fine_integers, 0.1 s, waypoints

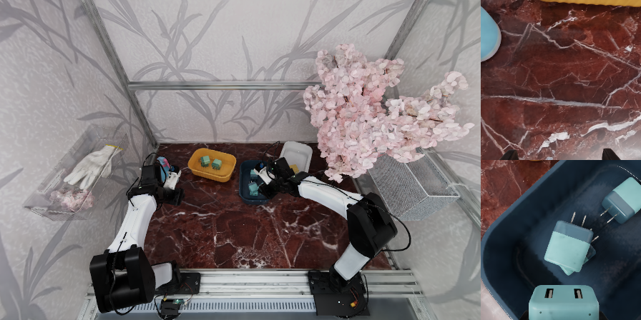R 355 -52 113, 39 41 -82, 69 -72 -4, 41. L 306 325 144, 49 -12 -86, -24 -97 0, 56. Camera -113 56 879, 64 0 -77, 0 -100 0
35461,-5174,11299,-25846,-10203,-7822,4130,30593,32452,14361,29473,-3543,8062,5589

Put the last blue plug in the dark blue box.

42461,-5199,11299,-29436,-4698,-7730,2850,30644,32532,14382,29479,-3506,8078,5491
